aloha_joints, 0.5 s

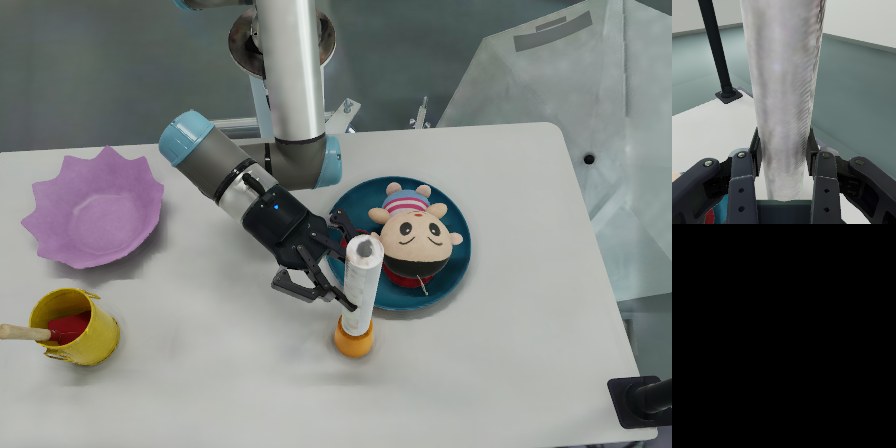R joints 122 -126 -111 36 132 -14, 555 397 219, 24 94 -26, 97 -25 0, 40. Camera 792 470 887, -42 -18 -89, -41 91 1
[2.132, -2.192, -1.936, 0.631, 2.297, -0.237, 0.46]

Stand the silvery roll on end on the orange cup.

[2.135, -2.203, -1.940, 0.650, 2.291, -0.234, 0.91]
